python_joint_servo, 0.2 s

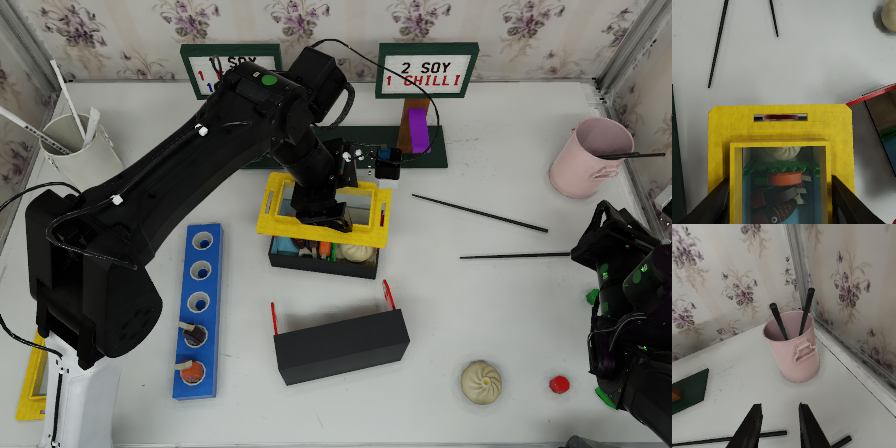R joints -15 68 15 40 1 16, 340 -397 154, 94 -27 -21, -32 -91 -27, 24. L joints -33 128 121 -69 26 62, 365 -25 138, -7 -48 -87, -99 14 0, 66. Camera 8 -9 717, 49 0 -87, 0 -100 0
right.servo_j([-0.270, 1.178, 0.267, 0.695, 0.021, 0.271])
right.gripper.move(0.024)
left.servo_j([-0.583, 2.241, 2.113, -1.211, 0.461, 1.076])
left.gripper.move(0.066)

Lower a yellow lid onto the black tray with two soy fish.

left.servo_j([-0.581, 2.237, 2.060, -1.154, 0.462, 1.086])
left.gripper.move(0.060)
